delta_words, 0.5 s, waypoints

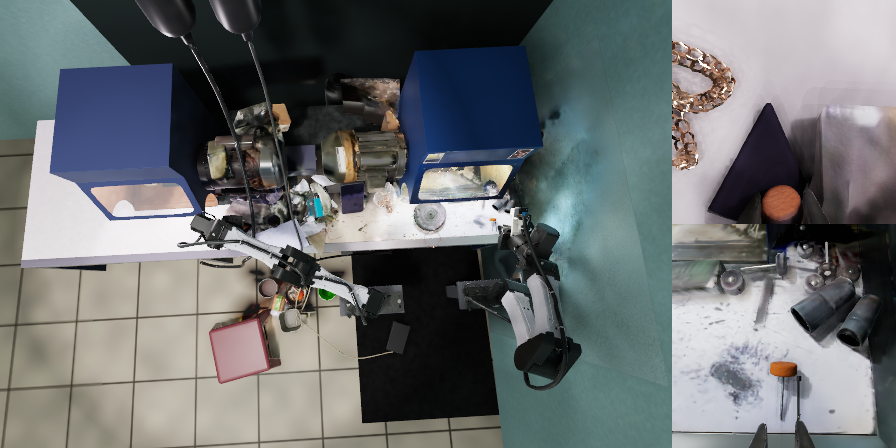R 578 1118 188, -4 77 63, 100 0 6, 13. L -350 1164 199, -4 95 31, 3 -31 95, 21. Camera 1190, 0 98 18, 100 0 0

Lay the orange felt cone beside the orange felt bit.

R left 2 down 18 away 2 cw 2 close 1 L left 2 up 8 near 1 tipaway 0 close 10
